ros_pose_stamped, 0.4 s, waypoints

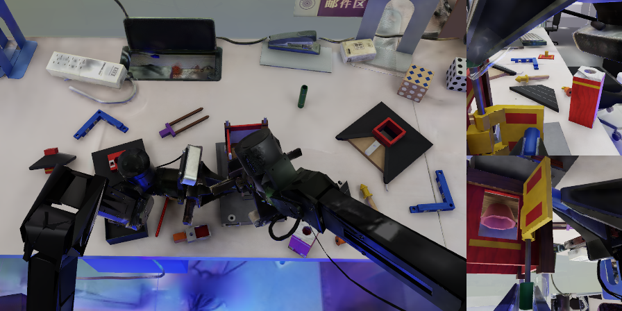R 379 -12 155, 63 30 -71, -43 90 0, 10. L 355 9 90, -10 -99 2, -100 10 0, 11. Camera 0 -2 862, 48 1 -88, -1 -100 -1
right_pose: {position: {x: 0.3791, y: -0.0119, z: 0.1549}, orientation: {x: -0.206, y: 0.902, z: 0.083, w: 0.371}}
right_gripper: {position: 0.0098}
left_pose: {position: {x: 0.3554, y: 0.0094, z: 0.0898}, orientation: {x: 0.470, y: -0.519, z: 0.479, w: 0.529}}
left_gripper: {position: 0.0107}

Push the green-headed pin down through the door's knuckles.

right_pose: {position: {x: 0.3795, y: -0.0128, z: 0.1427}, orientation: {x: -0.206, y: 0.902, z: 0.083, w: 0.371}}
right_gripper: {position: 0.0070}
left_pose: {position: {x: 0.3558, y: 0.0094, z: 0.0896}, orientation: {x: 0.471, y: -0.519, z: 0.479, w: 0.529}}
left_gripper: {position: 0.0085}
